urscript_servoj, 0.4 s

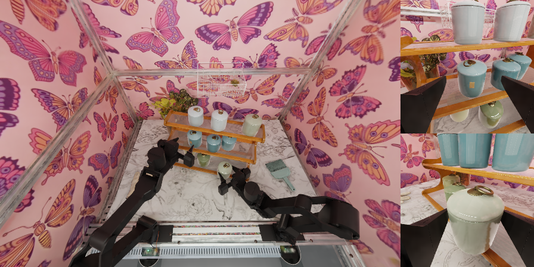R joints 54 87 12 63 22 5, 260 -62 110, 84 50 -19, 51 -86 0, 71. L joints -21 60 36 14 10 1, 336 146 259, 85 -50 -16, -51 -86 0, 86. Camera -48 69 800, 63 0 -77, -1 -100 -1
servoj([0.9391, 1.5124, 0.2032, 1.1020, 0.3891, 0.0822]) # right
rq_move(44) # right
servoj([-0.3591, 1.0450, 0.6321, 0.2452, 0.1693, 0.0257]) # left
rq_move(1) # left

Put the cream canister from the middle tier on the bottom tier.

servoj([0.8953, 1.6671, 0.2589, 1.2139, 0.3844, 0.0766]) # right
rq_move(82) # right
rq_move(0) # left
